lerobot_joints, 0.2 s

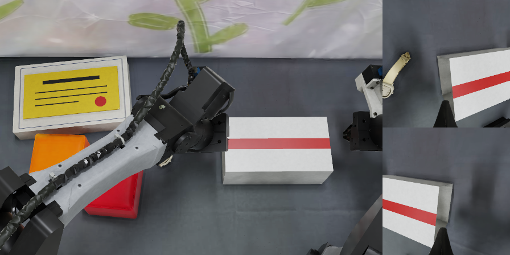R joints -33 85 60 -61 -26 -33, 259 -311 122, 30 33 -90, 6 -94 -33, 0. L joints -46 95 68 -38 3 -41, 267 -60 122, 27 -35 -90, -15 -94 32, 0. Camera -61 -6 954, 39 -2 -92, -4 -100 0
{"right_j1.pos": -33.2, "right_j2.pos": 84.9, "right_j3.pos": 60.1, "right_j4.pos": -60.8, "right_j5.pos": -26.1, "right_j6.pos": -33.0, "right_grip.pos": 0, "left_j1.pos": -45.8, "left_j2.pos": 94.8, "left_j3.pos": 68.2, "left_j4.pos": -37.5, "left_j5.pos": 3.0, "left_j6.pos": -40.8, "left_grip.pos": 0}

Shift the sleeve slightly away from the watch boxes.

{"right_j1.pos": -32.5, "right_j2.pos": 86.3, "right_j3.pos": 53.2, "right_j4.pos": -52.5, "right_j5.pos": -25.9, "right_j6.pos": -32.2, "right_grip.pos": 0, "left_j1.pos": -46.3, "left_j2.pos": 97.3, "left_j3.pos": 63.2, "left_j4.pos": -30.1, "left_j5.pos": 2.8, "left_j6.pos": -41.2, "left_grip.pos": 0}
